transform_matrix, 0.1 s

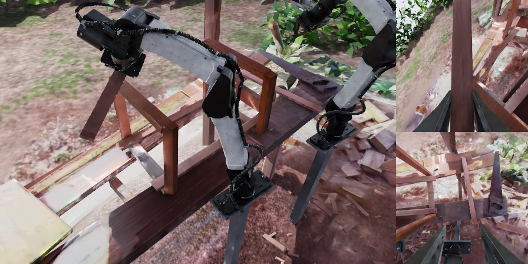R 275 -270 312, 46 0 -89, 2 -100 1, 60. L 371 406 360, 71 -24 -67, -62 -67 -41, 35. Camera -363 667 814, 59 -42 -69, -58 -82 0
right matrix: 0.885 0.023 0.464 0.275 0.024 -1.000 0.004 -0.270 0.464 0.008 -0.886 0.312; gripper: 0.060
left matrix: 0.350 -0.616 0.705 0.371 -0.697 -0.675 -0.243 0.406 0.626 -0.406 -0.666 0.360; gripper: 0.035

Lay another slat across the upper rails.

right matrix: 0.885 0.023 0.465 0.275 0.024 -1.000 0.004 -0.270 0.465 0.008 -0.886 0.312
left matrix: 0.244 -0.672 0.699 0.367 -0.761 -0.579 -0.291 0.367 0.601 -0.461 -0.653 0.374; gripper: 0.000
